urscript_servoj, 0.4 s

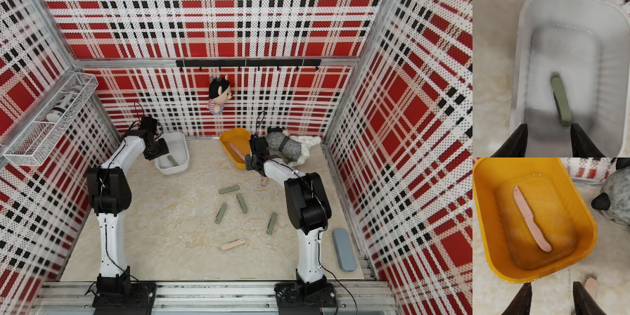R joints 18 117 84 -14 8 7, 522 -154 102, 67 10 -73, 15 -99 1, 42. L joints -3 134 120 -49 -2 -26, 565 285 104, 45 1 -89, 37 -91 17, 42. Camera -120 -73 902, 64 0 -77, 0 -100 0
servoj([0.3188, 2.0451, 1.4736, -0.2512, 0.1437, 0.1229]) # right
rq_move(139) # right
servoj([-0.0518, 2.3410, 2.0990, -0.8563, -0.0371, -0.4623]) # left
rq_move(139) # left

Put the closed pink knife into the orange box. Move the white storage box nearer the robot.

servoj([0.3610, 1.8697, 1.2374, -0.2315, 0.3677, 0.3836]) # right
rq_move(137) # right
servoj([0.0220, 2.2387, 1.9114, -0.6702, -0.0315, -0.3090]) # left
rq_move(137) # left
